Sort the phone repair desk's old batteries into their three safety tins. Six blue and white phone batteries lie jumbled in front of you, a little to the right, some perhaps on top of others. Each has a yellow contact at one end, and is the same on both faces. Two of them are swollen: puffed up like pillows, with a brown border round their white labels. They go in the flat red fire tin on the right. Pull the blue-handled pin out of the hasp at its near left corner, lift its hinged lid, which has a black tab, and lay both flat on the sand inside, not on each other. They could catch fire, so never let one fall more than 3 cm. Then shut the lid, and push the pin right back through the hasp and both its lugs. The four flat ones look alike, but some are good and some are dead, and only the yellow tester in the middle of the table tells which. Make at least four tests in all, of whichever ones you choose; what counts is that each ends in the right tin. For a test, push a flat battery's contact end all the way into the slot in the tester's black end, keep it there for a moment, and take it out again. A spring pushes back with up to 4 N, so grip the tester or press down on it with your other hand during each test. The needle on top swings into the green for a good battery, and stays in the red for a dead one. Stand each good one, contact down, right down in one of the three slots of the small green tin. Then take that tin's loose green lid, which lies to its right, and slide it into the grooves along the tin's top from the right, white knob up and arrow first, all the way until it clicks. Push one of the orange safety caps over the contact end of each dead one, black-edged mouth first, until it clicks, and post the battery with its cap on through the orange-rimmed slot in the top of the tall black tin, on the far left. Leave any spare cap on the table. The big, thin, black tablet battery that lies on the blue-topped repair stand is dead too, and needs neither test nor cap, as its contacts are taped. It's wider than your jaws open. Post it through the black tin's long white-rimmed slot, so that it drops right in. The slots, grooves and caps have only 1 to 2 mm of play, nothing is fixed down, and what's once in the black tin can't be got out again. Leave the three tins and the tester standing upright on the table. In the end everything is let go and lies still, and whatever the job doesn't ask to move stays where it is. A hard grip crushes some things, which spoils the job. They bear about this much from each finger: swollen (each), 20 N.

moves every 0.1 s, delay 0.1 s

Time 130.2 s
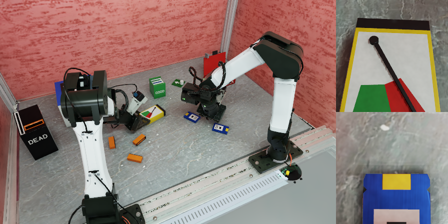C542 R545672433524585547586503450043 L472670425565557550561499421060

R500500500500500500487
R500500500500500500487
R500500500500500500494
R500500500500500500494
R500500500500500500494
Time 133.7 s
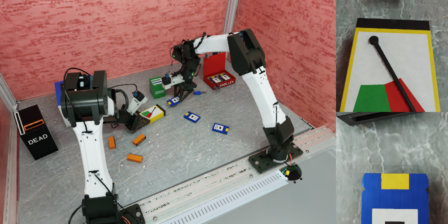C542 R507668453468590471444506582041 L472670425565557550561499421060

R471500484496488513500
R474496482496492511500
R475495482496494510500
R480495485495496509500
R485495488494498508500
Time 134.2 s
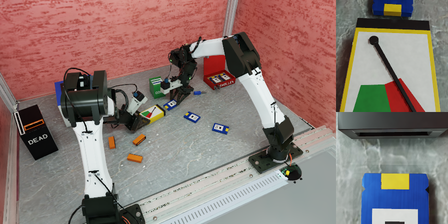C542 R503669451466589469435502576041 L472670425565557550561499421060

R488495489494499507500
R489496489494499506500
R489496489494499506500
R489496489494499506500
R490496489494499506500
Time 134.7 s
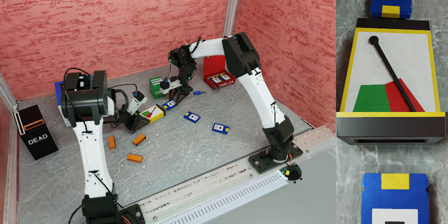C542 R501669450464588468435501576041 L472670425565557550561499421060

R492497491495499505500
R494497494496499503500
R497498497
hold
R499497501
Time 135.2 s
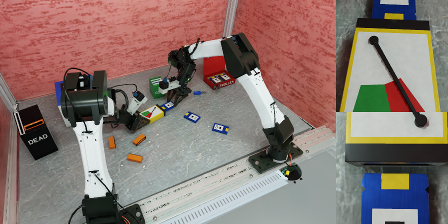C542 R500669447462585463434503575041 L472670425565557550561499421060

R499495502
R499496502
R500497502
hold
hold
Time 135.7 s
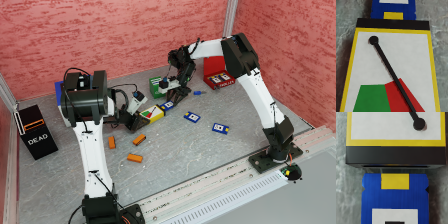C542 R500668448462585463434503575041 L472670425565557550561499421060

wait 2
R499500501
R498500500
R497501499
R496501498501500500500
R495502498
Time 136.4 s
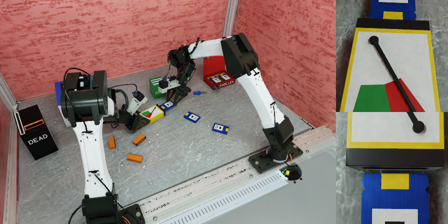C542 R499668447462585463434502575041 L472670425565557550561499421060

R495502498502500499500
R495502499
R495502498
R495502498
R495501498
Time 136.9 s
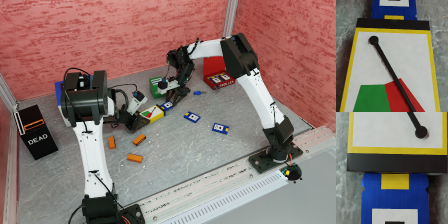C542 R499668447462585464433502574041 L472670425565557550561499421060

R495501498
R495501498
R495500498
R496500498
R497500498
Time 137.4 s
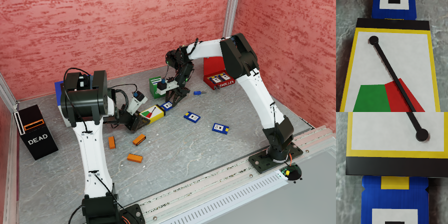C542 R497669446463586465433502574041 L472670425565557550561499421060

hold
R502500501
R502500501
R502500501
R502500501
R502500500
hold
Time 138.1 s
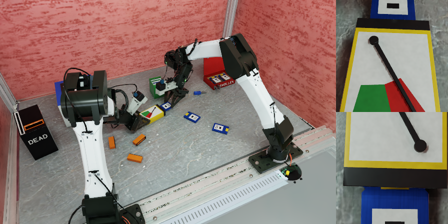C542 R497669446463586464433501574041 L472670425565557550561499421060

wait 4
R499499499500500500500
R496498498499500501500
R493497496
R491497494498500502500
R488496492498500503500
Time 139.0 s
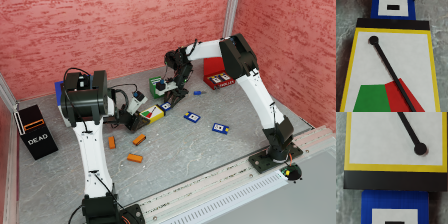C542 R496669445462585464434502575041 L472670425565557550561499421060

R485495489498499504500
R483494486498498505500
R482494484497497505500
R482493485497497505500
R481493483497497505500
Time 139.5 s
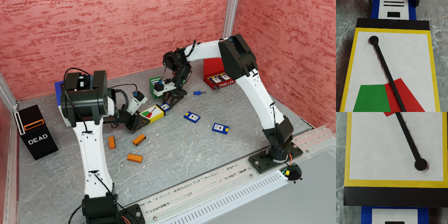C542 R495669444462585463434503575041 L472670425565557550561499421060

R481492482497496505500
R481492482497496506500
R483492484497496506500
R484493485497496505500
R484492485497496505500
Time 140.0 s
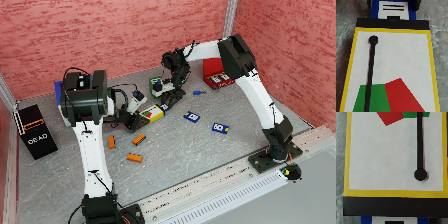C542 R494669443462585463434502575041 L472670425565557550561499421060

R484492485497496505500
R484492485497496506500
R484492485497496506500
R485493486497497505500
R486493486497497505500
R491495490498497503500
R496497494500497502500
R501497499500498501500
R506499504501498500500
R510499508501499499500
R513500512
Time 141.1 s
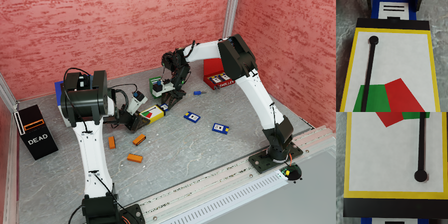C542 R494669443462585463434502575041 L472670425565557550561499421060

R517499514
R518499514
R520499515
R524499516
R526497519
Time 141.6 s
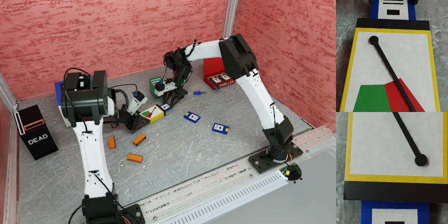C542 R496669445462585463432501573041 L472670425565557550561499421060

R527496522500502499500
R522496519500502498500
R516497515
R512498512
R512502510502501497500
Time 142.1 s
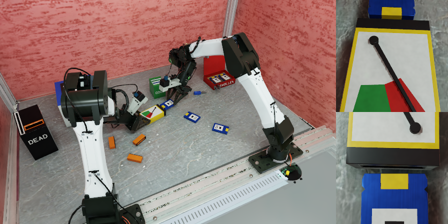C542 R499667448460583462433501574042 L472670425565557550561499421060

R513504509502501497500
R512504510502501497500
R511504509502501497500
R510504508502501497500
R507504506502501497500
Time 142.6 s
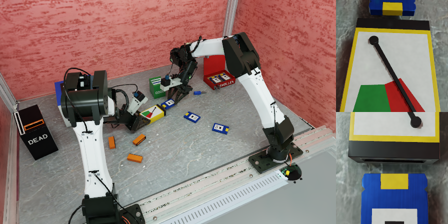C542 R502667450460584463433501575042 L472670425565557550561499421060

R504503502501500497500
R501502500
hold
hold
R499502500
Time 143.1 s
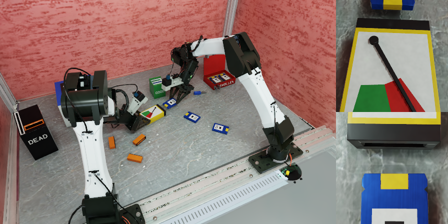C542 R503667451462585464434502575042 L472670425565557550561499421060

R500502500
R499502500
hold
hold
hold
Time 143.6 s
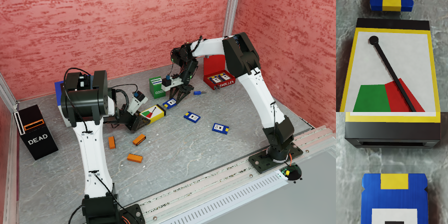C542 R503668451462585464434502575042 L472670425565557550561499421060

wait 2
R493493508503503503500
R487486516506506505500
R507489512504512504500
R530493505501517502500
R535499498499515500500
R525495504502512502500
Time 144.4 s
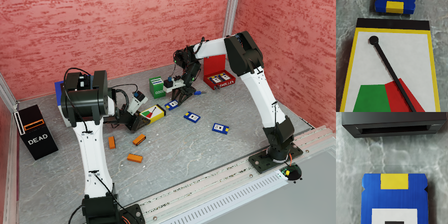C542 R510671449461585465442507581042 L472670425565557550561499421060

R505495509505507504500
R499500504504503503500
R498500502503502502500
R499501500502502501500
hold
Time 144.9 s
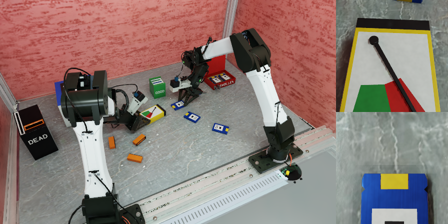C542 R512671452456584468446504584042 L472670425565557550561499421060

R502501499
R502501499
R503500499
R503500499
R503500499
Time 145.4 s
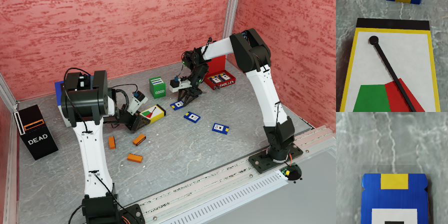C542 R511672452455584469447503585042 L472670425565557550561499421060

R503500500
R502500500
R502500501
hold
hold
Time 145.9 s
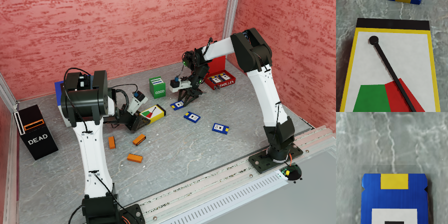C542 R511671451455584470448503585042 L472670425565558550561499421060

hold
hold
hold
hold
hold
R501500500500500500527
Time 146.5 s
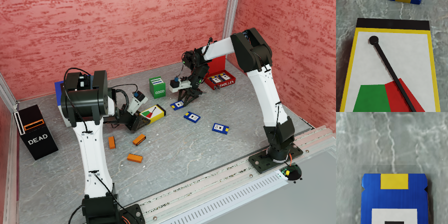C542 R511671451455584470448502585042 L472670425565558550561499421060

R501500500500500500527
R499499499499500501517
R498499497
R498499497
R498499497
R498499497
R498499497
R497493499499500502500
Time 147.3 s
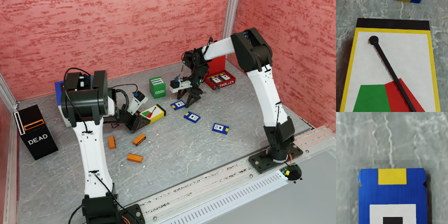C542 R512672452457586472448502585067 L472670425565558550561499421060

R495487502501500503500
R494476505502500504500
R492465508504500505500
R492455508504500505500
R491448508504501505500
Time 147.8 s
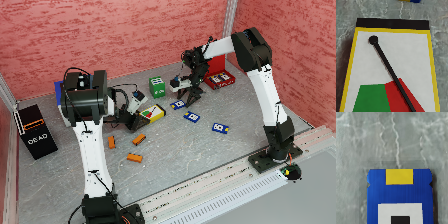C542 R512668452458586471448503585067 L472670425565558550561499421060

R496457503495514498500
R502469498486528492500
R505481497479540487500
R505487499477546485500
R502487504479547485500
